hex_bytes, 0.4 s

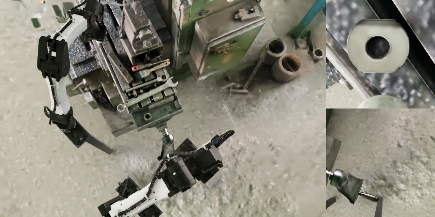R 122 985 95, 32 89 33, 70 2 -71, 94. L -310 1245 685, 3 98 18, 98 1 -21, 38. Camera 1290, 0 97 26, 100 0 0

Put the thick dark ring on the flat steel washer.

8008008008008008000008087FD80D7FE807801B4E
